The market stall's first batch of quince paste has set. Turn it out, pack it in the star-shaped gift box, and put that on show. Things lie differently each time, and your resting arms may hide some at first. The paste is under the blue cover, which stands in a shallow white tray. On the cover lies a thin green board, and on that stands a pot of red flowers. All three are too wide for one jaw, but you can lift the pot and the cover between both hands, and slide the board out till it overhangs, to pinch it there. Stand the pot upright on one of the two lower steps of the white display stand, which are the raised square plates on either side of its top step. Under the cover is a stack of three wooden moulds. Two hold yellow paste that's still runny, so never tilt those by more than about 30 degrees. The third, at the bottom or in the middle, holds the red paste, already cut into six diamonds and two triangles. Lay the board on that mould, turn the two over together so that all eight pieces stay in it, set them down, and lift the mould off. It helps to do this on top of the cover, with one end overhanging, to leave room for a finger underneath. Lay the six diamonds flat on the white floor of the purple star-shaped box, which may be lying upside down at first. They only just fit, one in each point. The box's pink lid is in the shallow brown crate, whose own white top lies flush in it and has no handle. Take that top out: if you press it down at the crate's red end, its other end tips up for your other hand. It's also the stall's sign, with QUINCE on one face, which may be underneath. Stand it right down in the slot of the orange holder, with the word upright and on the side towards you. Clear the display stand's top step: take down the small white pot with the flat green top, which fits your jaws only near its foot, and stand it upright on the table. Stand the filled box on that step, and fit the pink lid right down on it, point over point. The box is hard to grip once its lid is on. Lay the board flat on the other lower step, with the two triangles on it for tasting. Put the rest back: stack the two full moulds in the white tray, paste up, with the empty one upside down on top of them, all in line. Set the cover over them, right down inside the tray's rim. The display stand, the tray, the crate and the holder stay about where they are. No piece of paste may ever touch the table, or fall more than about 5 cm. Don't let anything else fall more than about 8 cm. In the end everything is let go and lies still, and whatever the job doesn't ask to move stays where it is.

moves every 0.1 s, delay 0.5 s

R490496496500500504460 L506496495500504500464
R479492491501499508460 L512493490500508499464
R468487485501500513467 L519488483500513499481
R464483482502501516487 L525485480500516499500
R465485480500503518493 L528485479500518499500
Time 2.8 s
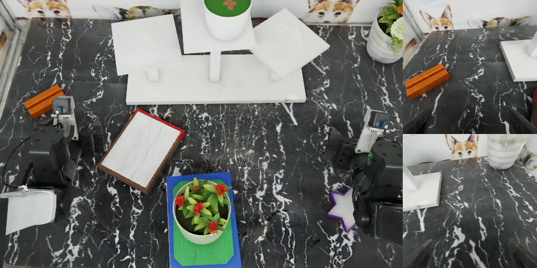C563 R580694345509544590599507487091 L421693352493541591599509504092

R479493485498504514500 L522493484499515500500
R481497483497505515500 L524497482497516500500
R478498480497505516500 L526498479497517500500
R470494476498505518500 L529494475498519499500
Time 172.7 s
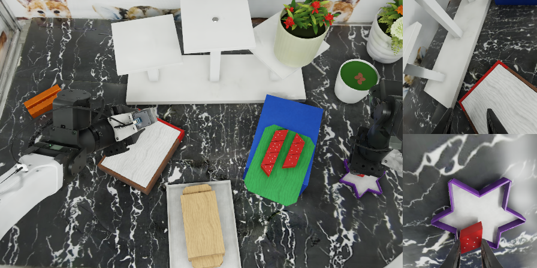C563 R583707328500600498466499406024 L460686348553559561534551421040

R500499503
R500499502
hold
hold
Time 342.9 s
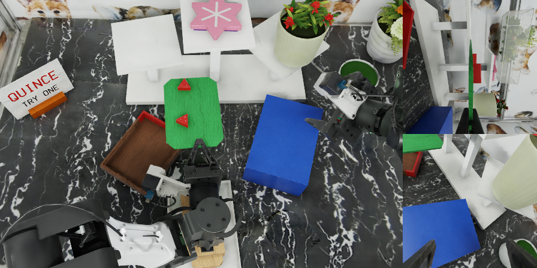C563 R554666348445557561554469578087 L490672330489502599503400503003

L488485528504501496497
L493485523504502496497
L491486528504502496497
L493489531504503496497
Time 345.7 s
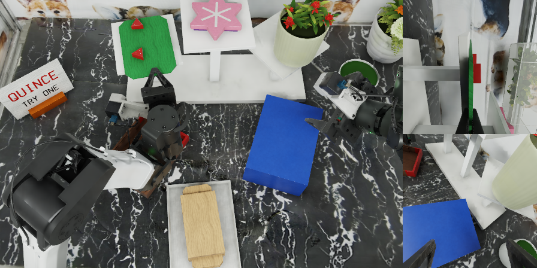C563 R554666348445557561554469578087 L466673372479500598499400500003

hold
hold
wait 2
L501501500500500500532
L501501500500501500532
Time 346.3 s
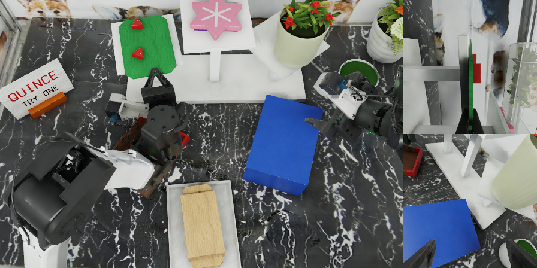C563 R554666348445557561554469578087 L466673372479500598499400499003

L501499500500500500522
L500493499
L500492499
L500492499
L500492499
L500492499
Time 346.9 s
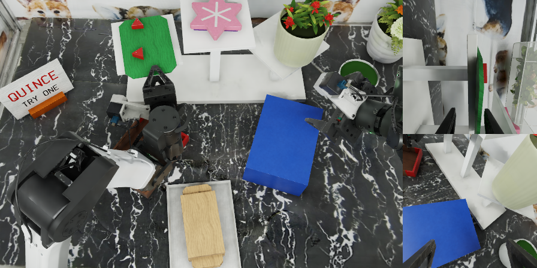C563 R554666348445557561554469578087 L467675372479501598500400501034

L500492499
L499492499
L499492499
L499493500
L500495500
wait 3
R504509497498499498500 L503500492
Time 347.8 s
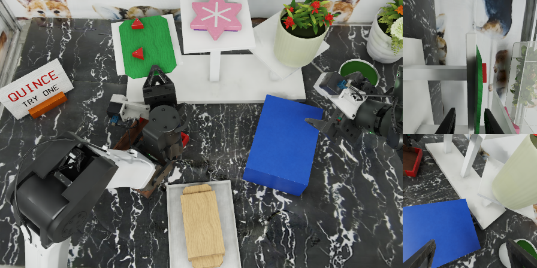C563 R554666348445557561554469578087 L467674372479501598500400501034

R508518493495497496500 L506501484
R515528485490494494500 L507502479499501501500
R520535477485491493500 L508506476
R516529476486491494500 L504508481498501502500
R514527469485489495500 L506510484497503504500
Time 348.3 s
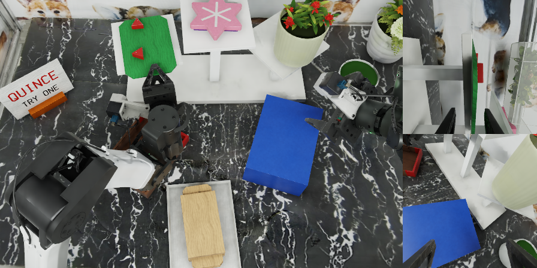C563 R554666348445557561554469578087 L467673372479500598499400500034

R513527463483488495500 L509511485495505506500
R511523466484489496500 L510510487495505506500
R507528463483489497500 L516511489494508509500
R504534461482489496500 L520516490492511512500
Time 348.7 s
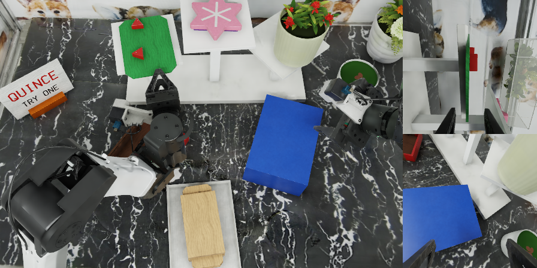C563 R560673346448565555551472581087 L470672367481499598498400499034

R503531464483491497500 L520520491492511513500
R501534467483492496500 L526522491490515516500
R499535468483492496500 L531523491489518518500
R495534476485494497500 L535525489488521520466
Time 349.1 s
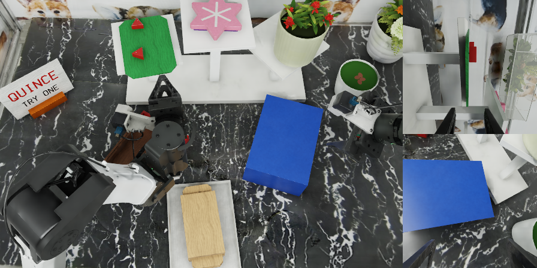C563 R566680340448574542542479588087 L472671364484499599499400499034

R491532483486495498500 L537527487488523521466
R487527492489496499500 L537529486488523522486
R484522500492497499500 L536530485488524522500
R488514501495499500500 L535530484488524522500
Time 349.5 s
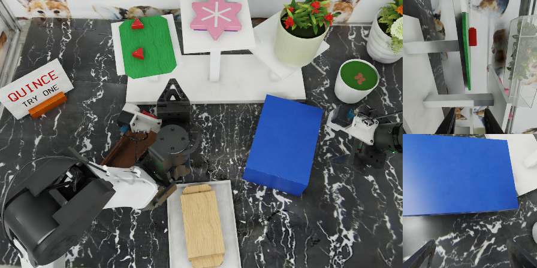C563 R568688334448580530535488593087 L478673362494502600507400502034

R493507499496501500500 L534529483489524522500
R497502496497501500500 L533527483489524521500
R498502494496501500500 L532526483490524521500
R498502493496501500500 L530523484490524520500
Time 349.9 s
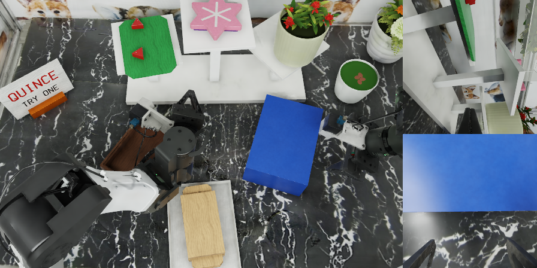C563 R566696333449584520530496595087 L488676359513510599523403507000

R498502492496501500500 L527522484491524520500
R497502492496500500500 L525522484491525520500
R497502493496500500500 L522522484490525520500
R498501493497500500500 L519522484490525519500
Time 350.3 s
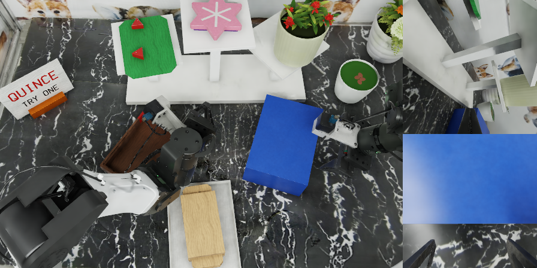C563 R564698335449584519529496596087 L497682355531522593542410508000

R499501495 L517521483490525519500
R500501497 L513520485490524519500
R500501498 L510519486490524519500
L508517486490525519500
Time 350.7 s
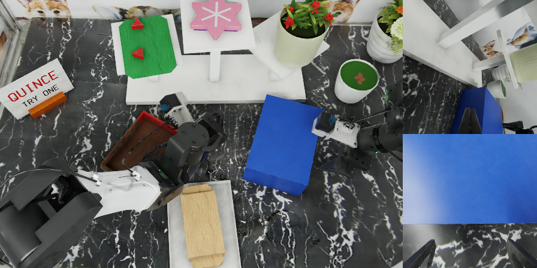C563 R564698334450584519530497595087 L505685352545535582557418503000

L505518485490525519500
L502519485489526519500
L500522485488526519500
L499525486488525519500
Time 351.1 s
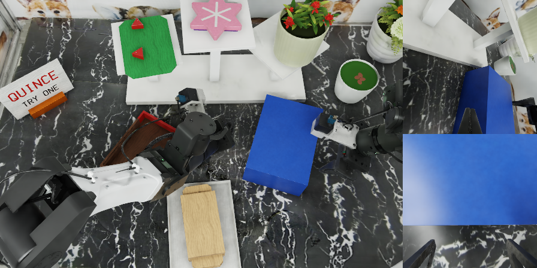C563 R564699333450585517530499595087 L511688348556548568569428494000

L498531486487525519500
L497537485486524519500
L497537485486524519500
L498535488487521517500
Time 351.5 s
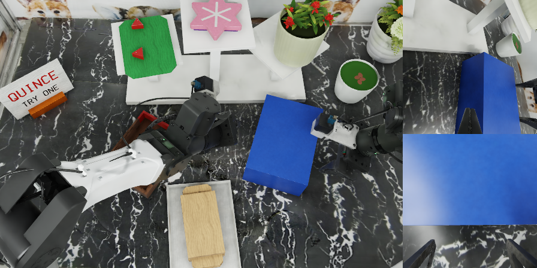C563 R564699333450585517530499595087 L514685347562560550576438480000

L500534490488519515500
L499533491489514511500
L498533492490509508500
L498531493492505506500
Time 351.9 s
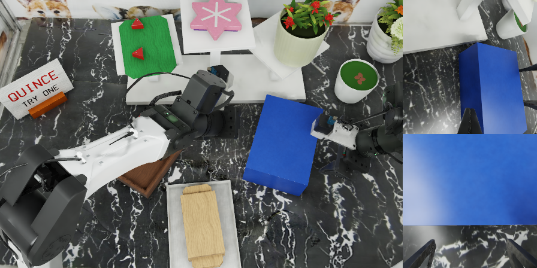C563 R564699333450585516530499595087 L516686347562570536578447468000

L500527496493503505500
L502524499494503504500
L503523500495503503500
L502522498495502503500
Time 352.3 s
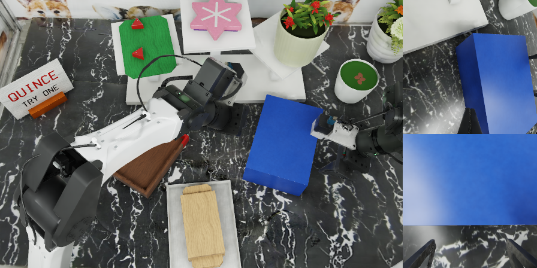C563 R564699333449585516530499595087 L518690347559578522578453458000

L500521496495502503500
L499520495495502503500
L499519495495502502500
L499519495495502502500
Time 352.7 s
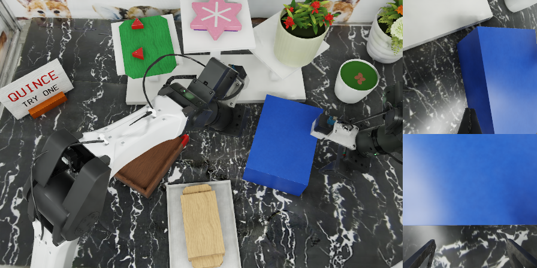C563 R564699333449585516530499595087 L519692348558579520578454457000

L499519495495502503500
L499517495495501502500
L499511496497501502500
L499503497
hold
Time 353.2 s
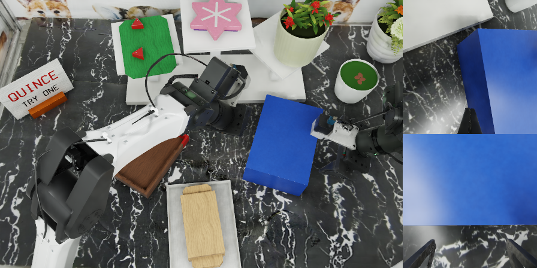C563 R564699333449585516530499595087 L520693349557580519578454457000

hold
hold
hold
R495500501 L505500499
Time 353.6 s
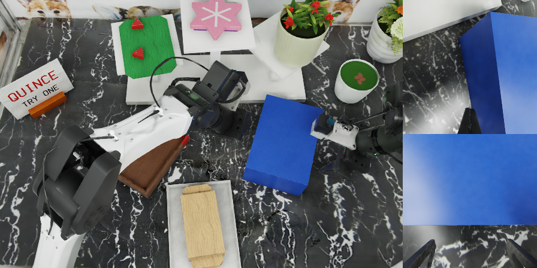C563 R564699333449585516530499595087 L519698348556582516578454458000

R490501502 L510501499
R486501503 L513501499
R486500504 L515502498
R490499504500501501500 L514502496500499499500
R492498504 L511502497
R493497504500500502500 L511499499500499498500
R492496504501500503500 L511498500500500497500
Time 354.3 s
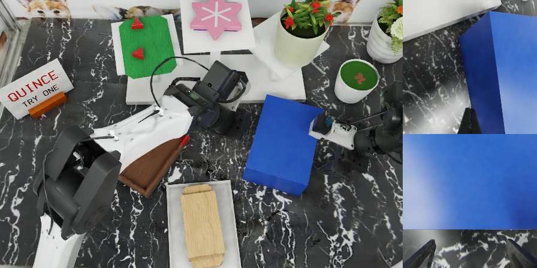C563 R562699333449585516529499596087 L520698348556581515578454457000

R492496504501499504500 L512497500500500496500
R490495504502499505500 L514496498500501496500
R489494505502498505500 L516494497500501495500
R487494505502498506500 L519493496500502494500
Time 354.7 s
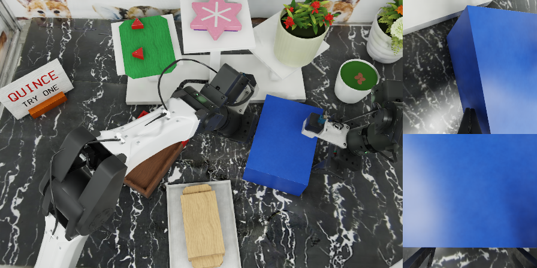C563 R559699334449585516529499596087 L524698345557581514577454456000

R486493505503497507500 L521492495500503493500
R486493505503497507500 L521492495500503493500
R486493504502497507500 L520492495501503493500
R486493504502497507500 L520492495501503493500
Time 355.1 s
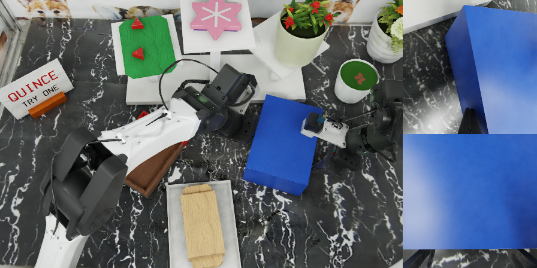C563 R559699334449584516530499596087 L524698345557581514577454456000

R486493504502497507500 L520492495501503493500
R486493504502497507500 L520492495501503493500
R486493504502497507500 L521492495501503493500
R486493504502498507500 L520492495501503493500
R486493504502498506500 L519493495501504494500
R486493504502497506500 L519492495502504494500
R486489503502497507500 L520487495502504493500
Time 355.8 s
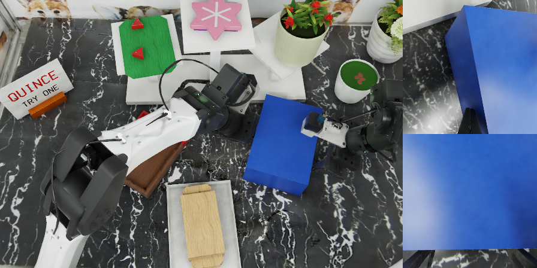C563 R559699334449584517530499595087 L524698345557581514577454456000

R486486503502497507500 L520482495502504493500
R485480503502497507500 L520475496503504492500
R485474504503497507500 L521467496504505492500
R483468502504497507500 L519459494504504491500
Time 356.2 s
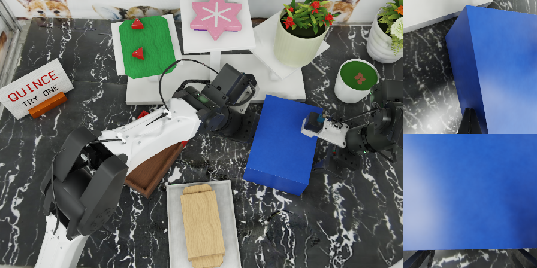C563 R559699334449584517530499595087 L524698345557581514577453458000

R481463499504497508500 L518451492505504490500
R477459494504495508500 L512448486505503490500
R473459490503494508500 L508441481505502490500
R471460487502494508500 L504436478505501490500
R469462485501493508500 L501438475505501490500
R471465487501493508500 L504446477505501490500
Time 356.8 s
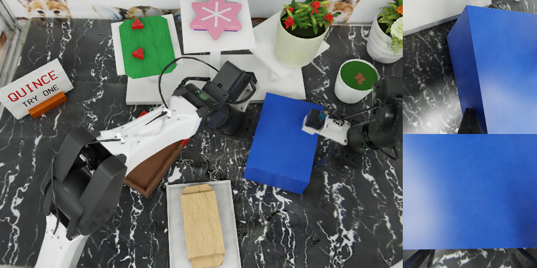C563 R559696334449584517530499595087 L524696346556581514578453458000

R472469489501493508500 L506455478505502491500
R477476493501495508500 L511464484505503491500
R480482495501495508500 L515471487504504492500
R482485497501496508500 L517474489504505491500
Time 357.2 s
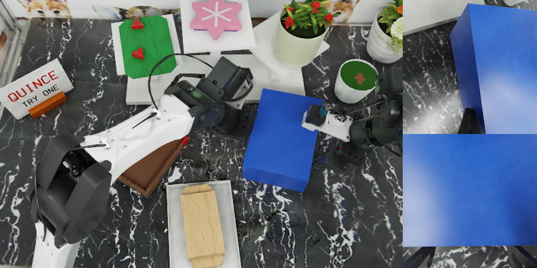C563 R556687332449584518528496596087 L521688343556581516579453461000

R482485498502496508500 L517475491505505491500
R482485499502496508500 L517474492505505491500
R482485499502496508500 L517474492505505491500
R482485500502496508500 L518474492505505491500
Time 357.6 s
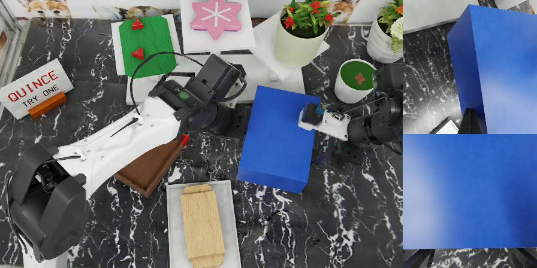C563 R553682330448584517525496597087 L518681340557580518579452462000

R482485500503496508500 L518474492505505491500
R479485496502495508500 L515473489505503491500
R476484492502495508500 L511472485505502491500
R470483486501493509500 L505471478504501491500
R467483481501493509500 L501468474505500491500
R463485476500492510500 L497465469506498490500
R460487472499492510500 L494465465506497490500
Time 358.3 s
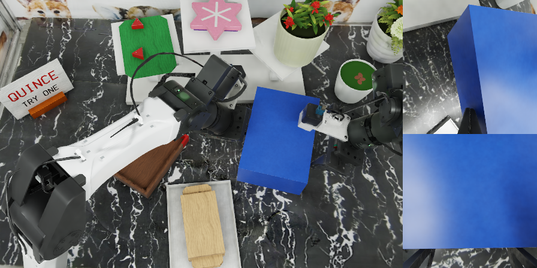C563 R553682329448584516525497597087 L517681339556581518580453463000

R467488479499494510500 L501466475506498489500
R466488481499494510500 L501468477506498489500
R464489480500493510500 L499472477506497489500
R458490475500491510500 L492478469506496489500
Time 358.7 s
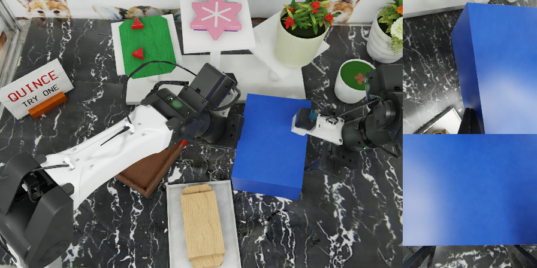C563 R547679325447584513520497598087 L511682332553583518583454468000

R457489474501491510500 L491476468506496488500
R458489477502492510500 L492474473508495488500
R458490480503493510500 L493474476508494488500
R458491480503492510500 L493476477508493488500
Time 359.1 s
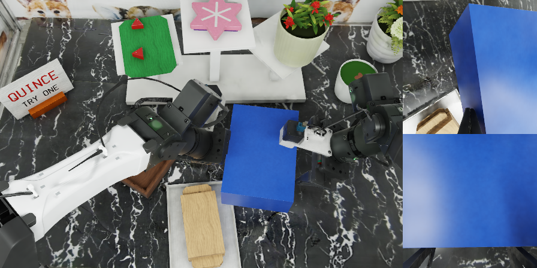C563 R541679318446584508514500599087 L504680324551583521585454474000

R457490481503492509500 L492477477508493488500
R456489481503492510500 L491478478507492488500
R457488484504492510500 L493478481507492488500
R464488490504494511500 L499478490507494488500
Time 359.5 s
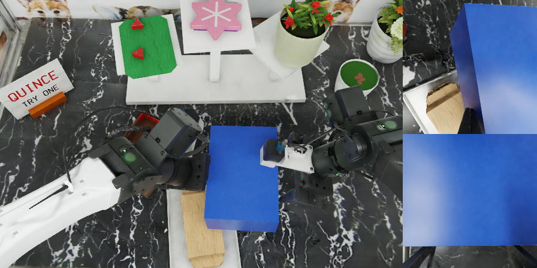C563 R531679308445583502506502600087 L494680311549584523587455480000

R466487494505495511500 L502479494508495488500
R468486496505495512500 L504480497508495488500
R468486496505495512500 L504481497508495488500
R469485498505495512500 L506479499508496488500
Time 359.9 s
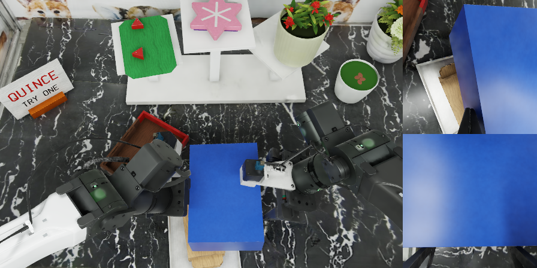C563 R523680301446584497499503600087 L487680301547584526588456485000

R471485500506495512500 L508479503508496488500
R472485501506495512500 L509480504508497488500
R472485501506495512500 L511479505508498488500
R473485501506495512500 L512478505509498488500
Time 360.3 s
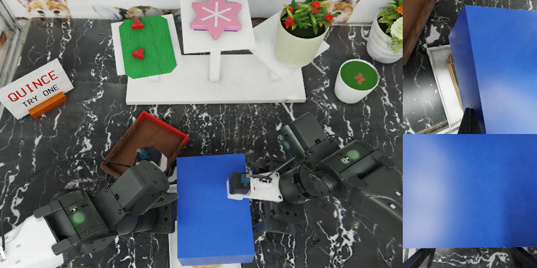C563 R518680295446584494495504600087 L481681294546584528589455490000

R473485501506495512500 L512478505509499487500
R473485502506495512500 L513478507509499487500
R474484504506495513500 L514478510509498487500
R476484506506496512500 L516478512509498488500
